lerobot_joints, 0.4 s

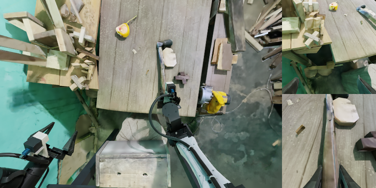R joints 24 141 63 36 13 15, 486 -122 -98, 76 10 -64, 9 -99 -5, 26. L joints 8 77 25 10 23 19, 336 286 66, 74 -28 -62, -35 -94 0, 92. Camera 492 -31 500, -5 4 -100, 0 -100 -4
{"right_j1.pos": 24.1, "right_j2.pos": 140.5, "right_j3.pos": 63.3, "right_j4.pos": 35.7, "right_j5.pos": 13.1, "right_j6.pos": 14.7, "right_grip.pos": 28, "left_j1.pos": 8.3, "left_j2.pos": 76.8, "left_j3.pos": 24.8, "left_j4.pos": 9.9, "left_j5.pos": 22.6, "left_j6.pos": 18.9, "left_grip.pos": 100}

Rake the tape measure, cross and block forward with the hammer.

{"right_j1.pos": 25.9, "right_j2.pos": 134.5, "right_j3.pos": 63.4, "right_j4.pos": 33.6, "right_j5.pos": 14.6, "right_j6.pos": 15.0, "right_grip.pos": 0, "left_j1.pos": 8.3, "left_j2.pos": 76.8, "left_j3.pos": 24.8, "left_j4.pos": 9.9, "left_j5.pos": 22.6, "left_j6.pos": 18.9, "left_grip.pos": 100}
